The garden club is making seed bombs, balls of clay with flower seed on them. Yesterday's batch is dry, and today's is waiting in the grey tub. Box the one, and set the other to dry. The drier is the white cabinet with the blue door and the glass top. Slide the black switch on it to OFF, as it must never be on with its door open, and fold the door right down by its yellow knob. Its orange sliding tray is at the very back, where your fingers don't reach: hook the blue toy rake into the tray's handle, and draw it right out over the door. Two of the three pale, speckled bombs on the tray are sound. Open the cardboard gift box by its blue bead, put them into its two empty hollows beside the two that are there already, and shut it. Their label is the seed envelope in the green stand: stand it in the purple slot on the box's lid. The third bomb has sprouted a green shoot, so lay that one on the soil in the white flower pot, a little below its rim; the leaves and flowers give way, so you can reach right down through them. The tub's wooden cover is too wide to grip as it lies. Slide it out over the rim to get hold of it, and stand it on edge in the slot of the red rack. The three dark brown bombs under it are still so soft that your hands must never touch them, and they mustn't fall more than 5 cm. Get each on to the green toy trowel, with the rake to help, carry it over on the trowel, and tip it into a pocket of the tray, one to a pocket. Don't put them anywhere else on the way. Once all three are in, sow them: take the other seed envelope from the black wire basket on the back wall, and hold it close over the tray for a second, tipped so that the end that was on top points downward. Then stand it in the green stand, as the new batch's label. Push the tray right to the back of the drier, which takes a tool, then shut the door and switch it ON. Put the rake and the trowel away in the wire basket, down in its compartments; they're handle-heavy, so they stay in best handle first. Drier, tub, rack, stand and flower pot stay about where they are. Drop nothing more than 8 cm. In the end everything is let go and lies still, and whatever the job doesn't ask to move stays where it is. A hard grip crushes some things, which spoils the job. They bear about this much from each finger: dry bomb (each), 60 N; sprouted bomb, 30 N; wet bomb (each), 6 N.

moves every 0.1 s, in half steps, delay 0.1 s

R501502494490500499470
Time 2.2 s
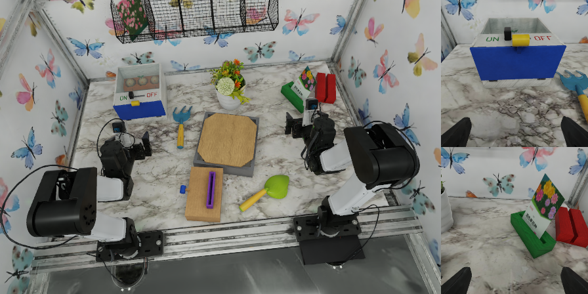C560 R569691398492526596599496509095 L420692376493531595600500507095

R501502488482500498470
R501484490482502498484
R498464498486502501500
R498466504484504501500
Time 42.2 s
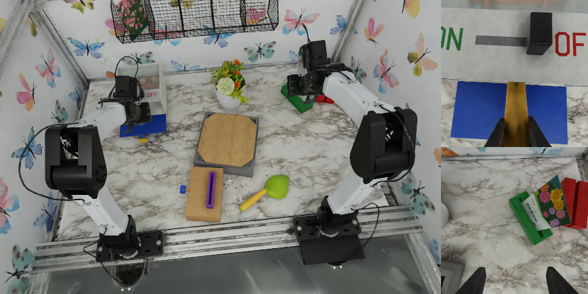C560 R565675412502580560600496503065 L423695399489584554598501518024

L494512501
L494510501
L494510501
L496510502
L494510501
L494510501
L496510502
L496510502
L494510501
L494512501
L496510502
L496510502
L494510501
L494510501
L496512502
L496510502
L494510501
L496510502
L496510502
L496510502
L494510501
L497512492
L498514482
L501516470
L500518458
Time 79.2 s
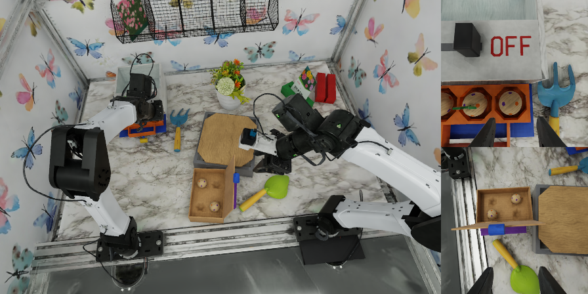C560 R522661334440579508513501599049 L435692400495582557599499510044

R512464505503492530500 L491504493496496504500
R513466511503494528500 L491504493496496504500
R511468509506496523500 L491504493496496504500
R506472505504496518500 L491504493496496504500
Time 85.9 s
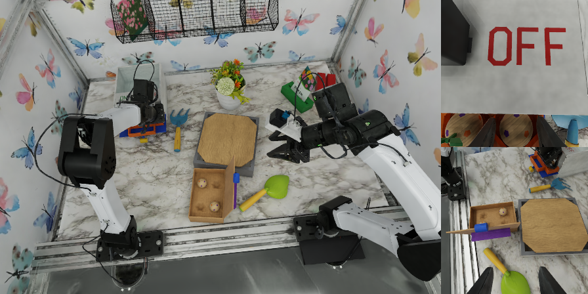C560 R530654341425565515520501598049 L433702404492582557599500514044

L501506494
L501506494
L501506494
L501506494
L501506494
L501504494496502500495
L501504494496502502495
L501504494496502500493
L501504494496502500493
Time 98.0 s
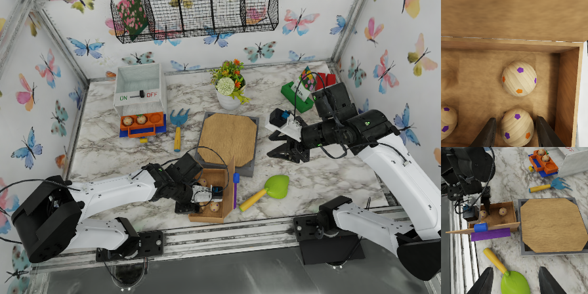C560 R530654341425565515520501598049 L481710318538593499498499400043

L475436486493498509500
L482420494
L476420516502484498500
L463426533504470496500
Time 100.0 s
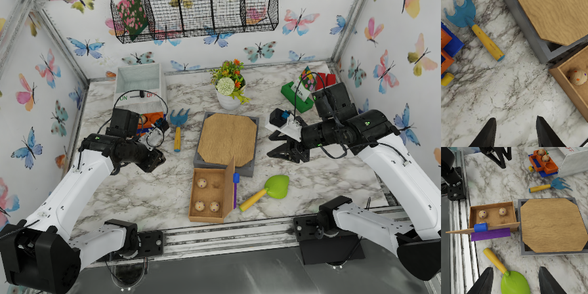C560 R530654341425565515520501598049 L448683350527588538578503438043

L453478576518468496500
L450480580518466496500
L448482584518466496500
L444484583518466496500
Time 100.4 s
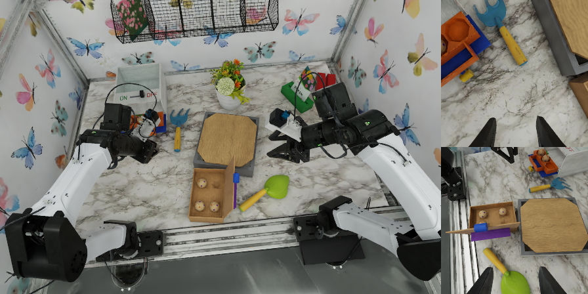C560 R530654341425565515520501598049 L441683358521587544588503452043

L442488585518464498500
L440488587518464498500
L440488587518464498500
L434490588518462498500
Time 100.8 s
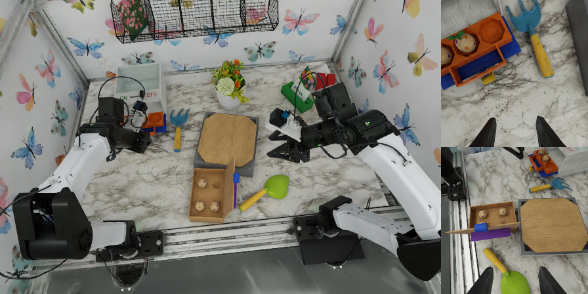C560 R530654341425565515520501598049 L432686368514586548595503469043

L432492586518462498500
L434492584516464498500
L432492584516462498500
L434492582516464499500
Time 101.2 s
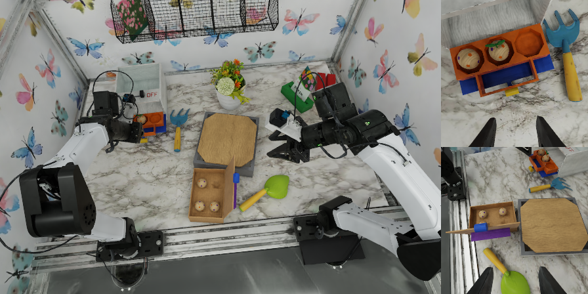C560 R530654341425565515520501598049 L423689378506586551599501486043

L437492576516466499500
L450488562514472499500
L457488552514478501500
L462488547512482501500
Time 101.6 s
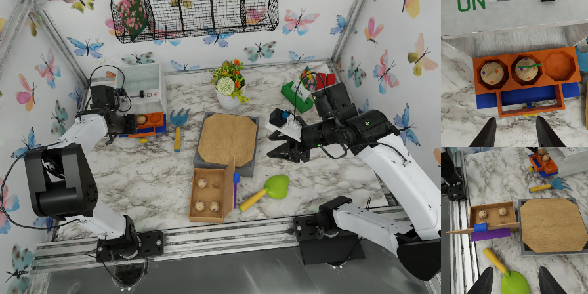C560 R530654341425565515520501598049 L416692386499585552600500501043

L464490545510486501500
L466490541510486501500
L470488537510488503500
L473488534510490503500
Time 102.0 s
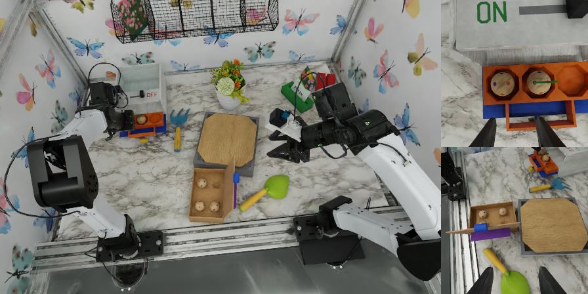C560 R530654341425565515520501598049 L413693390497585552600499507043

L473488534510492503500
L471488531510492503500
L471490531510492503500
L477488528510492503500
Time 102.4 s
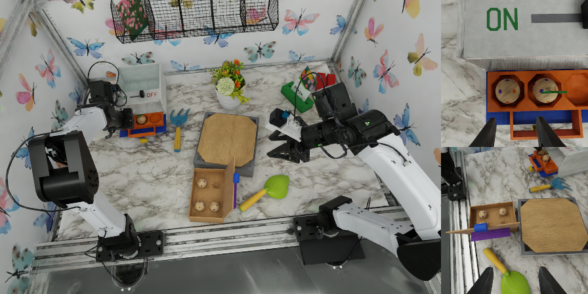C560 R530654341425565515520501598049 L411694392495585552599499510043

L482486524510494503500
L484482521510496503500
L484482521510496503500
L484482521510496503500
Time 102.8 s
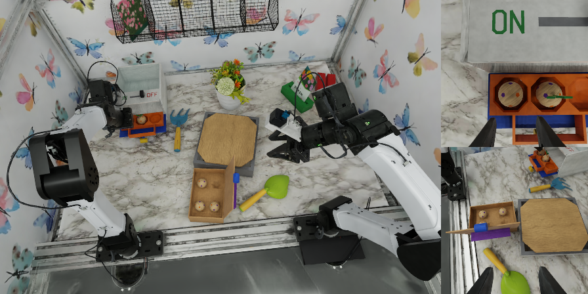C560 R530654341425565515520501598049 L410694393495585552599499512043

L484484519510496503500
L484484519510496503500
L484484517510498503500
L484484517508498503500
L486484517508498503500
L486484517508498503500
L486486517508498503500
L487488515508498503500
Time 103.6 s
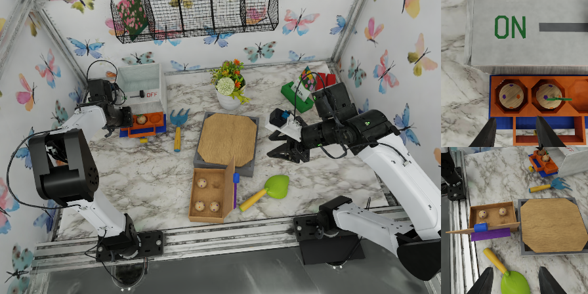C560 R530654341425565515520501598049 L409694393494585552599499512043

L487488515508498503500
L487488515508498503500
L487488515508498503500
L487488515508498503500
L489488515508498503500
L493490513506498503500
L495494510
L497496506
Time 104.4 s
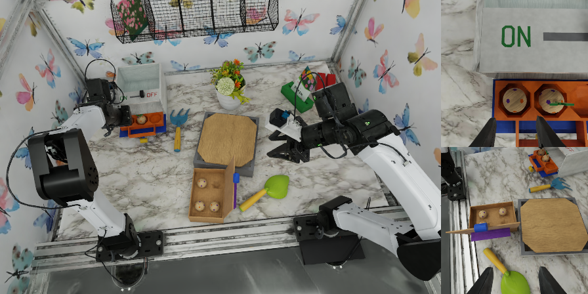C560 R530654341425565515520501598049 L408693395493584554599499513043

L498498504
L498496504
L500496504
L500496504
L497508514504500502500
L496518524506500503500
L495528528506500503500
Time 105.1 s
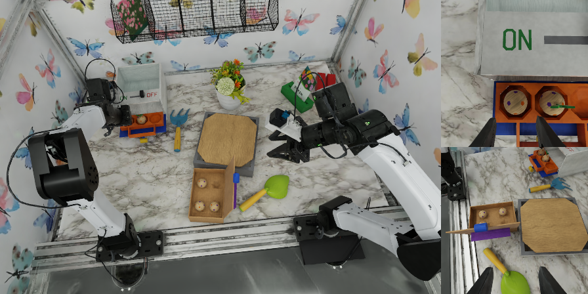C560 R530654341425565515520501598049 L408693396493583555599500513043

L496530522
L499524516
L499522510
L502524504500500500500
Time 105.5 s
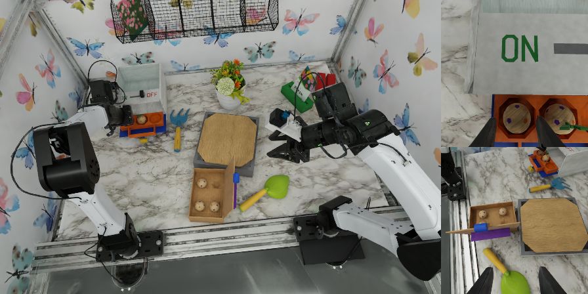C560 R530654341425565515520501598049 L407697399492582557599500514043

L502528498
L503530494494500499500
L503532492494500499500
L503530492494500499500
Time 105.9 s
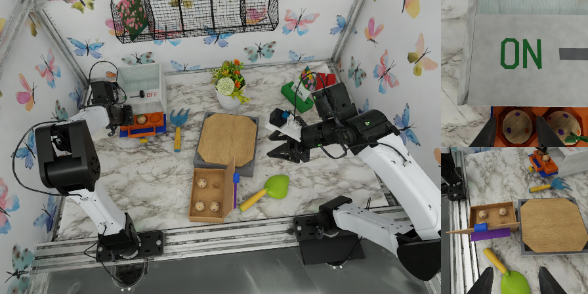C560 R530654341425565515520501598049 L407699401492582557599500514043

L503524492
L503518492
L503514490
L503514490
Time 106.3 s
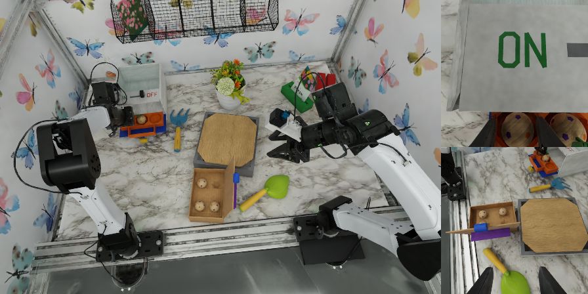C560 R530654341425565515520501598049 L407701401492582556599500514043

L503514490
L505514490
L503514490
L503514490
L503514490
L503514490
L505514490
L505514490
L503512492
L503508494
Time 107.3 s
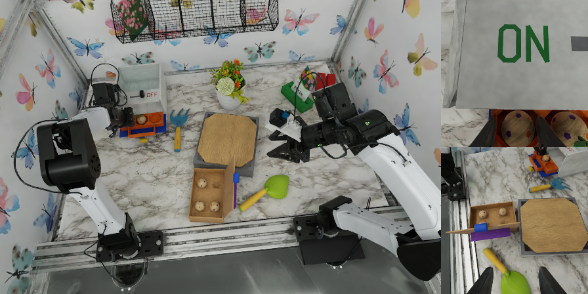C560 R530654341425565515520501598049 L407701400492583556599500514043

L505508494
L505508494
L502506496
L502506496
L504506496
L504506496
L504506496
L502506496
L502506496
L502506496
L504506496
L502506496498502500495
L502506496498500500495
L502506496498500500493
L502506496498502500493
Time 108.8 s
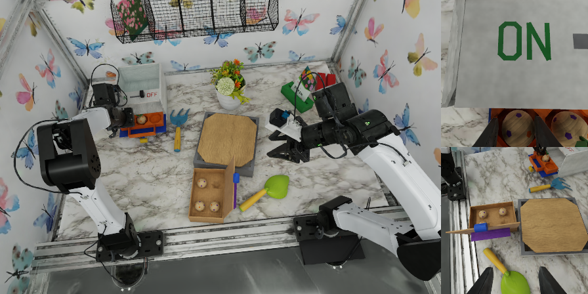C560 R530654341425565515520501598049 L407702400492583556599500514038

L502506496498500498493
L502504496498500500493
L504506496498502500495
L502506496498502500495
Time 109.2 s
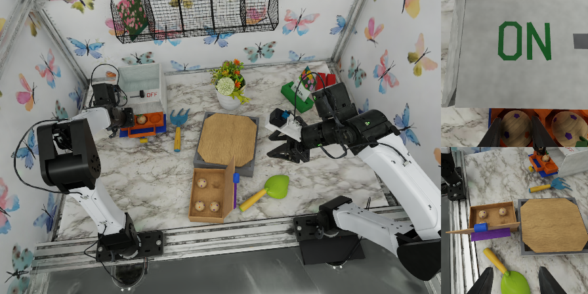C560 R530654341425565515520501598049 L407702400492583556599500514033

L502506496498500500506
L502504496
L502504496
L502506496
L502506496
L502504496
L500506496
L500506496
L502506496
L502506496
L502506496
L500504496
L500506496
L500504496
L502504496
L502504496
L502506496
L502504496
L502506496
L500504496
L500504496
L500504496
L502504496
L502506496
L502506496
L513470471492508497500
L525434448488514495500
L557412425493534493500
L584396417503554494500
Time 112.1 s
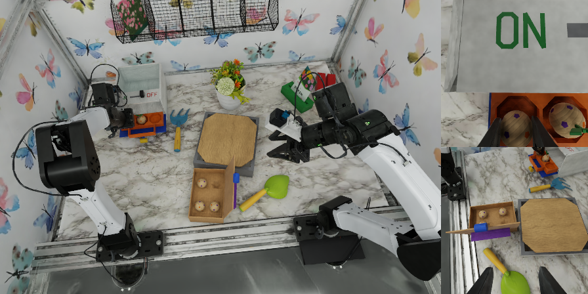C560 R530654341425565515520501598049 L408699397494584554599500512033

L605414403505566492500
L618442395505574492500
L625462391501576492500
L623466391503578492500
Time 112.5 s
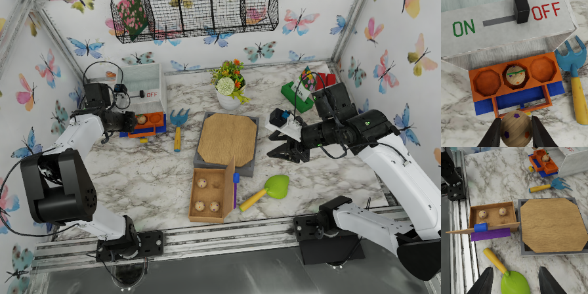C560 R530654341425565515520501598049 L421686384511582556599498485033

L622464397507578491500
L624468397509580491500
L626478401511582491500
L627484405511582491500
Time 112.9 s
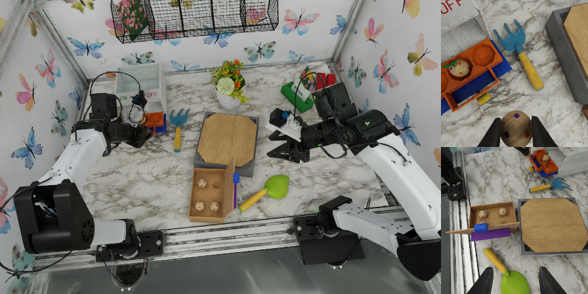C560 R530654341425565515520501598049 L438682370532580551587496450033

L625494409511582489500
L623498413513580489500
L622504417513580489500
L620506421515580487500
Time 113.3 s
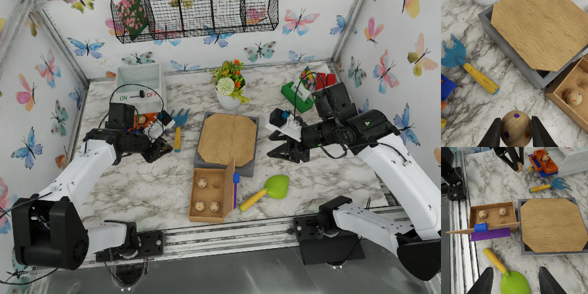C560 R530654341425565515520501598049 L457684357552577536561496421033

L619508427515580485500
L619514431515580485500
L615524428509576489500
L610530424503570490500
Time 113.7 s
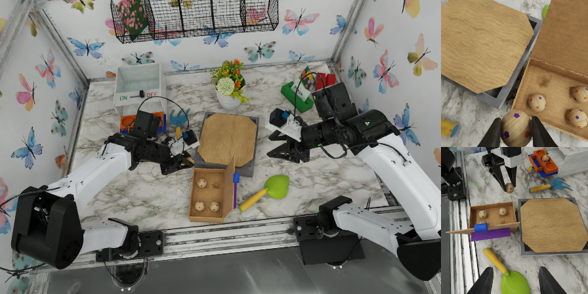C560 R530654341425565515520501598049 L475688346565575515525498403033

L573514447501548490500
L539498471503528490500
L513486489503512490500
L509482493503508490500
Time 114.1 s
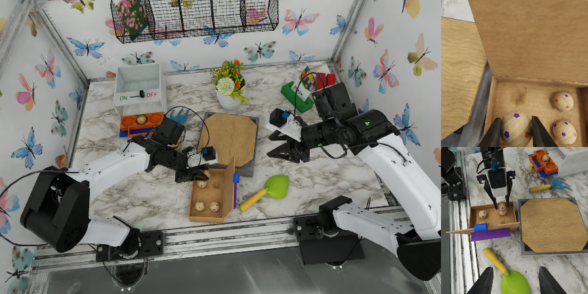C560 R530654341425565515520501598049 L486693339567575500502498400033

L507484491501508490500
L507484491501506492500
L507484491501506492500
L507484491499506492500
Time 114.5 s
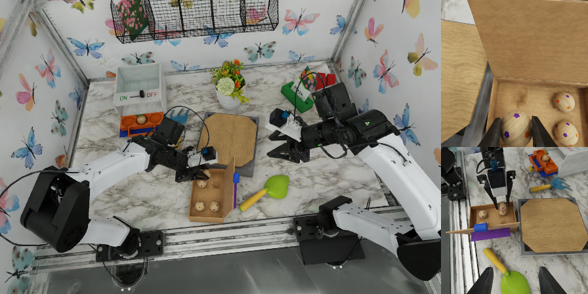C560 R530654341425565515520501598049 L486693339567574500501499400033

L507484491499506492500
L505484490499506492500
L505484490499506492500
L507484491499506492500
L505486490499506492500
L505486490499506492500
L505484490499506492500
L505484490499506492500
L505486490499506492500
L505486490499506492500
L505486490499506492500
L505486490499506492500
L505486490499506492500
L505486492501504494500
L503490494
L500492496
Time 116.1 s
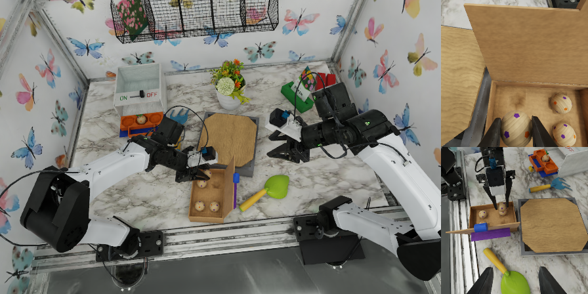C560 R530654341425565515520501598049 L487692338569572498499498400033

L500492496
L500492496
L521510508507500495500
L542526520511500491500
L547548516509502493500
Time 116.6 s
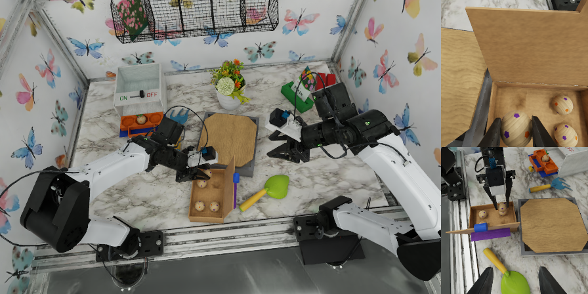C560 R530654341425565515520501598049 L488692339570571499499500400033

L543558512
L529540511504500498500
L519532512
L513528511
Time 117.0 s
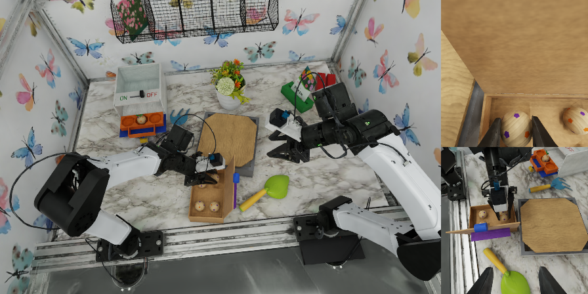C560 R530654341425565515520501598049 L493701339571570497496501400033

L508534505
L502534500500496504500
L502528502497496506500
L500524502497496506500
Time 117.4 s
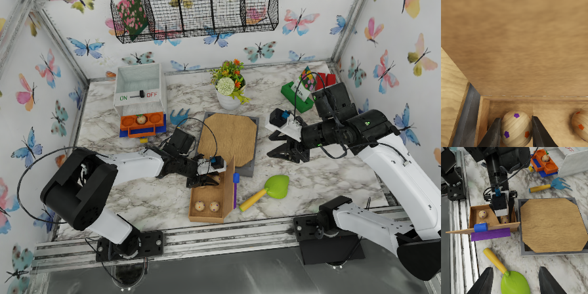C560 R530654341425565515520501598049 L494705339572569498495501400033

L498524500497496506500
L496524498497496506500
L496526496497496506500
L496524496497496506500
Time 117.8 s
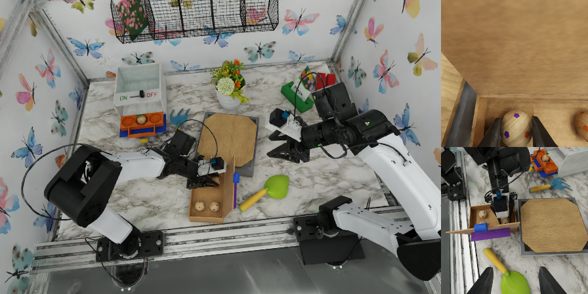C560 R530654341425565515520501598049 L494707338571570497495500400033

L498518498497496506500
L500512502497496506500
L498512502497496506500
L498512502497496506500
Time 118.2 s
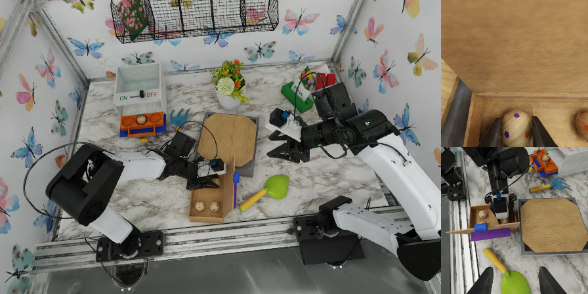C560 R530654341425565515520501598049 L493708338571570497495500400033

L498512502497496506500
L498512502497496506500
L500512500497498506500
L498510502499496506500
L498508504499496506500
L496506504499496506500
L496506504500496504500
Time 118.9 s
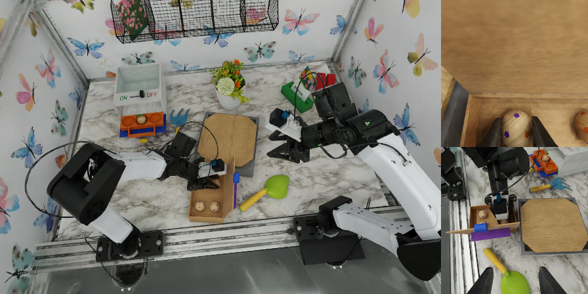C560 R530654341425565515520501598049 L494709337571570496495499400033

L496506504
L496506504
L498506504
L498506504
L498506504
L496506504
L496506504
L496506504
L496506504
L498506504
L498506504
L498506504
L496506504
L496506504
R500500500500500500505 L498506502502500504514
R500500498500500500505 L498506502502500504508
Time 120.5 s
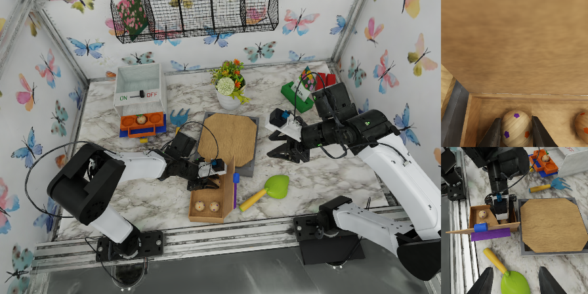C560 R530654341425565515520501598050 L494709338571571496496498400035

hold
hold
L502494498
L502494498
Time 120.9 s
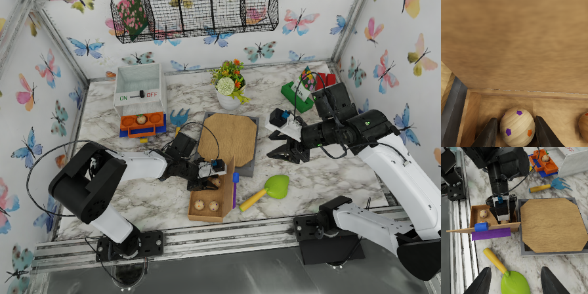C560 R530654341425565515520501598054 L493710338569572497497499400041

L502496498
L502494498
L502494498
L502494498
L502494498
R488516495498506482500 L493476489494502501500
R479530490495512465500 L486458479487502507500
R462536476494508455500 L484436482489498505500
R458530476495508451500 L489418493494496501500
R439526462496498453500 L467416511496476502500
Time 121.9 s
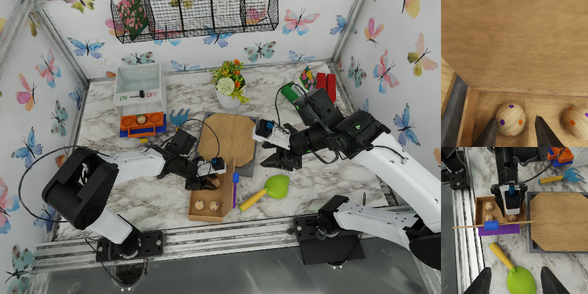C560 R525658335435575510515500599054 L492705337567574495498495400041

R422524449496486455500 L445418529494456503500
R449516469499492470500 L420428543493438505500
R480504494501504484500 L409434550494428503500
R507498513503512492500 L404440555494424503500
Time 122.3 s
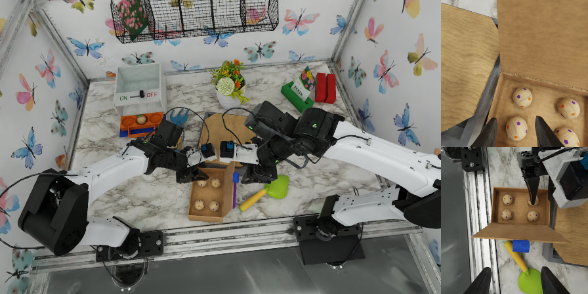C560 R512662326451587500503502600054 L484693342566575509519496402041

R507494511502508496500 L402444555496424504500
R503492508504506498500 L402450561496424504500
R503492508 L401452567500424502500
R501492508 L399458575502422500500
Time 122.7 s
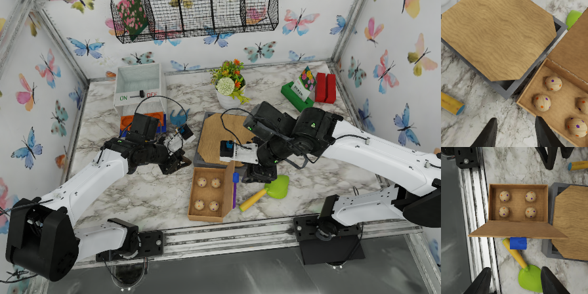C560 R513663326453588501506502600054 L468686351555577532555495417041

R501492508 L398462579504422500500
R501492506 L396468585504420500500
R501492506 L395470593506420501500
R501492506 L392482598508420501500
